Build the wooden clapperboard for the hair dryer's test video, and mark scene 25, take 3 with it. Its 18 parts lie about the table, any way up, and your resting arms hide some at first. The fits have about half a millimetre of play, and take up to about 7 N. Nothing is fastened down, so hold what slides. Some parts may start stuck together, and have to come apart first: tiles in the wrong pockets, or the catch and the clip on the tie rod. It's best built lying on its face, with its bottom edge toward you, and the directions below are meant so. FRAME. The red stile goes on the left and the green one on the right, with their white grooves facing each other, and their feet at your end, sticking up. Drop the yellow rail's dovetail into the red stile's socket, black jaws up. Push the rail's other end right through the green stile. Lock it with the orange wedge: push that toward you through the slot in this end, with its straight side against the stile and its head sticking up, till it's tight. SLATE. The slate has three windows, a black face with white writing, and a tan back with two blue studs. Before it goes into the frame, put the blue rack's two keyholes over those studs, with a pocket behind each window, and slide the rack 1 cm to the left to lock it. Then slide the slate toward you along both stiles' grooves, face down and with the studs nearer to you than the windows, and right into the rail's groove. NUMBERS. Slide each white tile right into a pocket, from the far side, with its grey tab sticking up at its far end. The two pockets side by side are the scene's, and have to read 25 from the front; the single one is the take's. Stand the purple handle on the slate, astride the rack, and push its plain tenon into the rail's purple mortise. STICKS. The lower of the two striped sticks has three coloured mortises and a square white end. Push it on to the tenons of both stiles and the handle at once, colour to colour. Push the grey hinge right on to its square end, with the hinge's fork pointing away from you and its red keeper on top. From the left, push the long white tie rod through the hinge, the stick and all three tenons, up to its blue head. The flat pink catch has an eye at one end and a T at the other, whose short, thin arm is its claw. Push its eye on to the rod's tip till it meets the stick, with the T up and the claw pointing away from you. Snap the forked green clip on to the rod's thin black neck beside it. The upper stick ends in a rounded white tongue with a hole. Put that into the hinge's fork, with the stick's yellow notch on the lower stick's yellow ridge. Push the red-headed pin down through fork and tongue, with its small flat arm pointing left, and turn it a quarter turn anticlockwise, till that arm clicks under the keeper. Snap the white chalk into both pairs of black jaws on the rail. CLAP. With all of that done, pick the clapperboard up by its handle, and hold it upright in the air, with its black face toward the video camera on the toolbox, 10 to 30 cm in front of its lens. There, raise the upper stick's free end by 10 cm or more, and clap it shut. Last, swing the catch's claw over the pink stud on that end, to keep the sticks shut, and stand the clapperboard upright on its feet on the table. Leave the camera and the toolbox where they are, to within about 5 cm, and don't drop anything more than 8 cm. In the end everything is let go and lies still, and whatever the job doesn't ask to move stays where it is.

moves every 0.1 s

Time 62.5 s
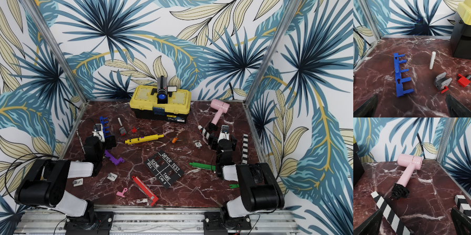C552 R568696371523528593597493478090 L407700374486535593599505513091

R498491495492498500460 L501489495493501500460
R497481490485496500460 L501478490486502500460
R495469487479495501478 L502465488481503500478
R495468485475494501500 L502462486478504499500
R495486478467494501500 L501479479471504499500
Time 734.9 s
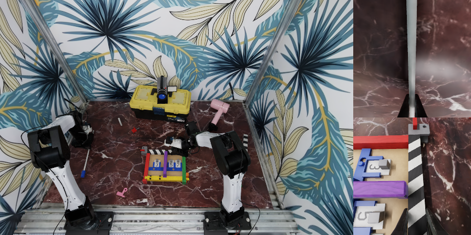C552 R498721357429570501502500600022 L383723362503600493600498510007

L516480506506530502495
L515480505506530502495
L516480506506530502495
L516481505506530501495
L516481505506530501495
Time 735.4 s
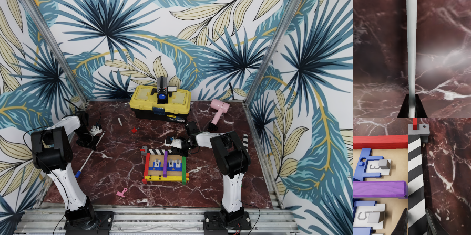C552 R498721357429570501502500600022 L390722361502600493597496475007

L516481505506530501495
L516481504506530501495
L516481505506530501495
L516482505506530501495
L516482505506530501495
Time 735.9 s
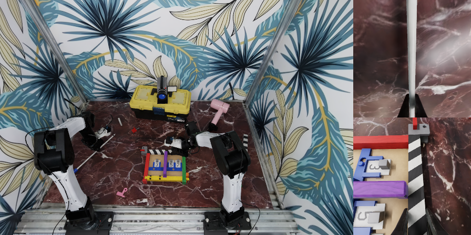C552 R498721357429570501502500600022 L396722359501600493582495443007

L516482504506530501495
L516482504506530501495
L516482504506530501495
L516482505506530500495
L516483505506530500495
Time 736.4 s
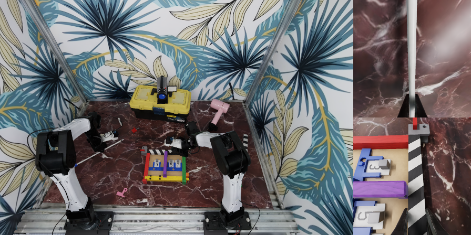C552 R498721357429570501502500600022 L402722358499600493558495418007

L516483504506530500495
L516483504506530500495
L516483504506530500495
L516483505506530500495
L516483504505530500495
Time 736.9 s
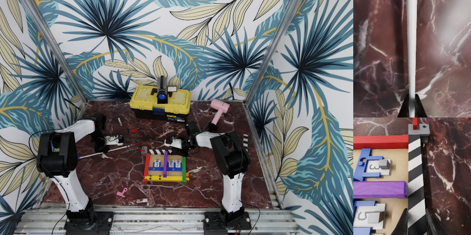C552 R498721357429570501502500600022 L408722357499600494526495404007

L517483504505530500495
L520487504505524500495
L520491504505518500495
L519492505505512500495
L514491506505508500495
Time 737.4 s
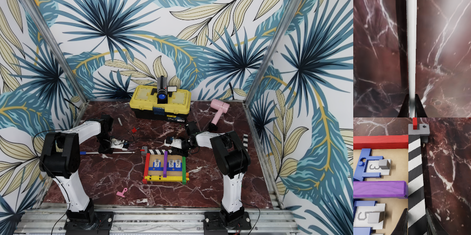C552 R498721357429570501502500600022 L415723356498600495502495400007

L511491507505505500495
L510492507505503500495
L511493506504502499495
L511493506504501499495
L511494505503501499495
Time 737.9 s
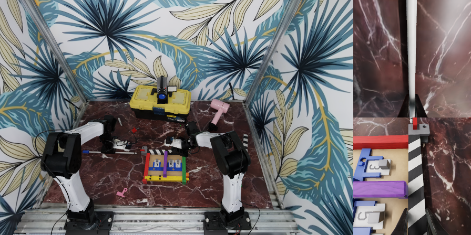C552 R498721357429570501502500600022 L418724356498600497498497400007

L511495504
L510495504
L507495504
L505495503
L504495503
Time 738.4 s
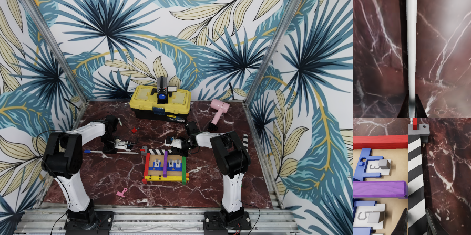C552 R498721357429570501502500600022 L420724357498600498498498400007

L504494503
L504494503
L504494503
L504494503
L502494503
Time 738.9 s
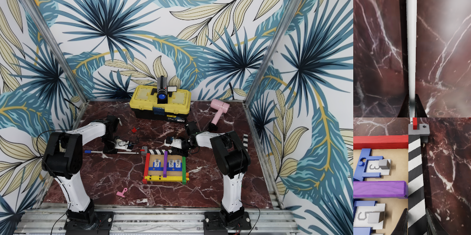C552 R498721357429570501502500600022 L420724356498600498498498400007

L502494503
L501495503
L501496502
L501497501
L501498500
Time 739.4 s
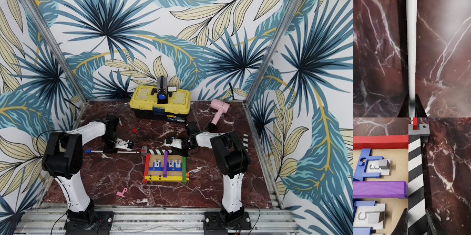C552 R498721357429570501502500600022 L421723357498600498498498400007

L500498500
hold
L500498501
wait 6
L503501500
L506501499
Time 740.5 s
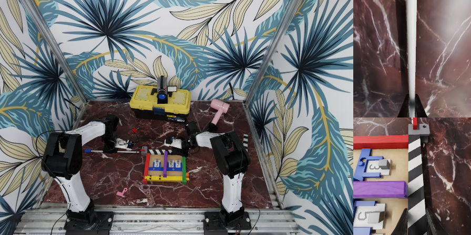C552 R498721357429570501502500600022 L421723357498600499498499400007

L506501500
L507502499
L507502499
L506502500
L504502500
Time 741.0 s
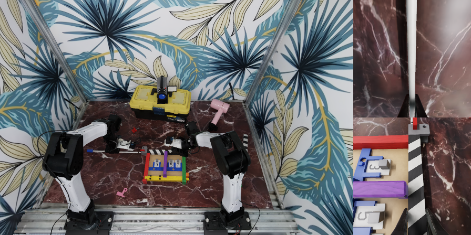C552 R498721357429570501502500600022 L424723357498600499497499400007

L502502500
L501502500
L501502500
L501502500
L500502500
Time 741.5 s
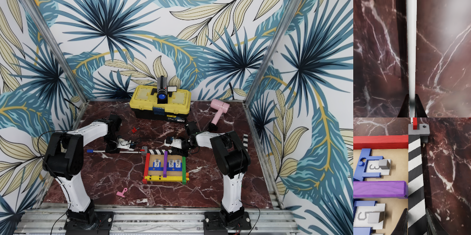C552 R498721357429570501502500600022 L424723357498600499498499400007

L500502500
L500502500
L500502500
L500502499
L499502499
L499502499
L499502499
L499503499
L499503498
L499503498
L499503498
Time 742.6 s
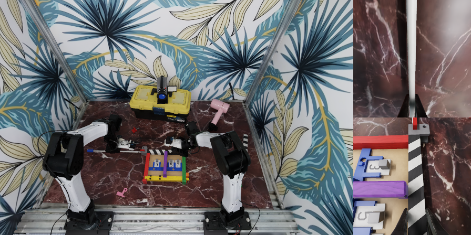C552 R498721357429570501502500600022 L424723357499600500498500400007

L499503498
L499503498
L499503498
L499503498
L500503498
L500502499
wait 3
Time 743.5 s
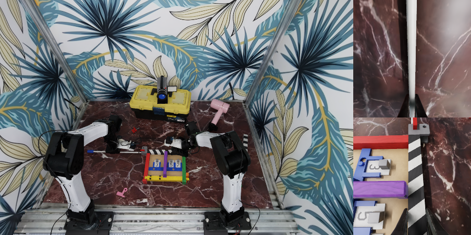C552 R498721357429570501502500600022 L424723357498600499498499400007

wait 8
L502500500
L504500500
L506500500
L507500500
L508500501
L510500501
L509500501
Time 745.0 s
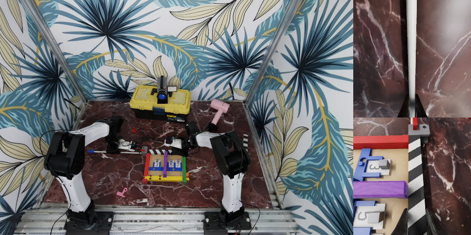C552 R498721357429570501502500600022 L424724357496600499498499400007

L509499501
L509498501
L509498501
L509498501
L509498501
L509498501
L509498502
